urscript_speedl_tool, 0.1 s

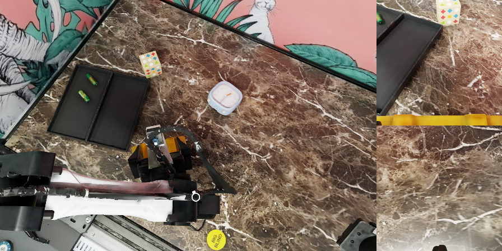R 353 567 -25, 28 87 40, 83 0 -57, 0. L -71 622 161, -19 53 83, 98 1 21, 95. Camera 753, 0 94 33, 100 0 0

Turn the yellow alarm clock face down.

speedl(in_tool([0.000, 0.000, 0.000, 0.00, 0.00, 0.00]), a=5) # right
rq_move(255) # right
speedl(in_tool([-0.034, 0.002, 0.015, 0.00, 0.00, 0.00]), a=5) # left
rq_move(0) # left
